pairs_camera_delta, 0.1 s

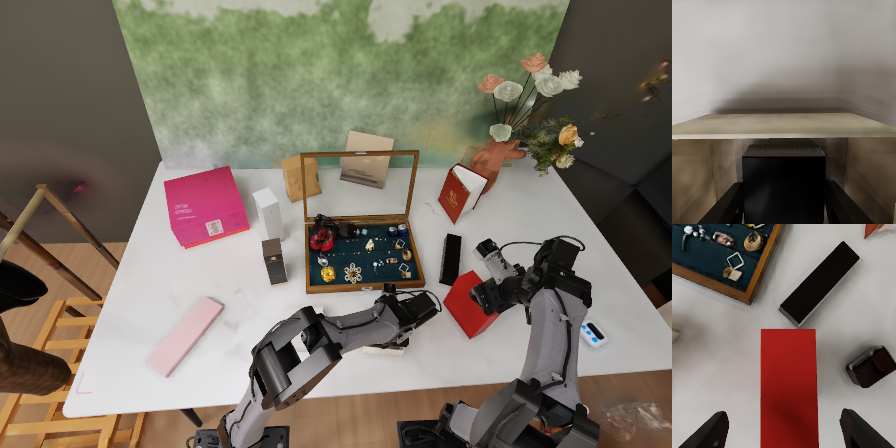R 358 151 771, -13 15 98, 90 -40 18, 77. L 127 288 867, 1 36 93, 100 8 -4, 55. Camera 879, 2 -63 -78

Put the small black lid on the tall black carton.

R: position x=+0 y=+0 z=+0 grip=+1 | L: position x=+0 y=+0 z=+0 rotation rx=+0.0 ry=-0.1 rz=+0.0 grip=-5
